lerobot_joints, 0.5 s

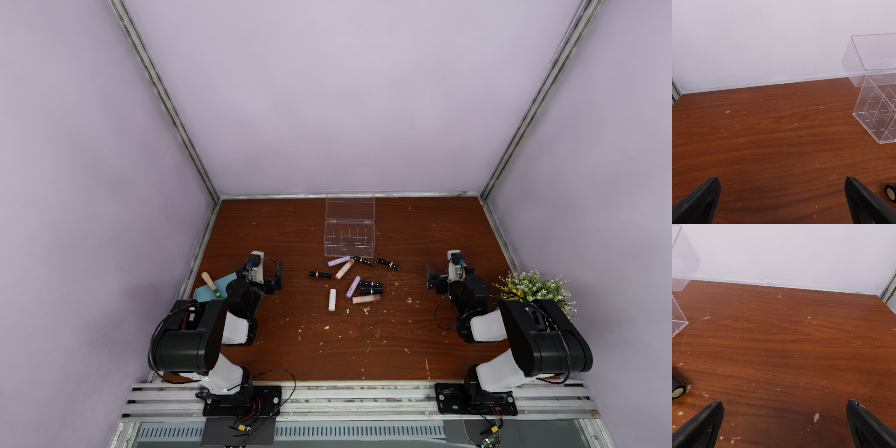R joints 3 88 11 62 -4 -3, 359 -290 72, 96 8 -27, 10 -99 4, 91. L joints 0 91 11 69 8 4, 363 279 93, 97 -15 -19, -16 -99 -4, 91. Camera -116 46 872, 64 1 -77, -1 -100 -2
{"right_j1.pos": 2.6, "right_j2.pos": 88.1, "right_j3.pos": 11.3, "right_j4.pos": 61.9, "right_j5.pos": -4.4, "right_j6.pos": -3.2, "right_grip.pos": 100, "left_j1.pos": 0.0, "left_j2.pos": 91.5, "left_j3.pos": 11.2, "left_j4.pos": 69.1, "left_j5.pos": 8.2, "left_j6.pos": 4.4, "left_grip.pos": 100}

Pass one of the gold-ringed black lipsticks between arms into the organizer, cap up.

{"right_j1.pos": 2.4, "right_j2.pos": 78.8, "right_j3.pos": 18.3, "right_j4.pos": 37.8, "right_j5.pos": -10.1, "right_j6.pos": -9.5, "right_grip.pos": 44, "left_j1.pos": -7.2, "left_j2.pos": 74.6, "left_j3.pos": 19.7, "left_j4.pos": 36.6, "left_j5.pos": 6.0, "left_j6.pos": -2.3, "left_grip.pos": 46}
